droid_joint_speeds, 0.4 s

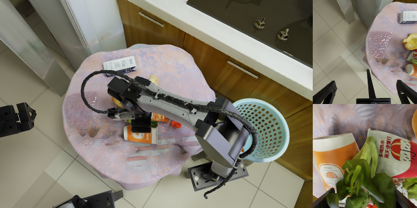R joints 41 107 79 -64 -2 -33, 248 -28 71, -4 0 -100, 96 -27 -4, 83. L joints 13 78 97 -84 6 12, 276 294 300, 45 -1 -89, -1 -100 0, 93. Camera 41 -23 806, 33 -9 -94, -26 -97 0

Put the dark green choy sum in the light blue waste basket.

[0.00, 0.00, -0.01, 0.00, 0.00, 0.00, 0.12, 0.00, 0.00, 0.00, 0.00, 0.00, 0.00, 0.00]
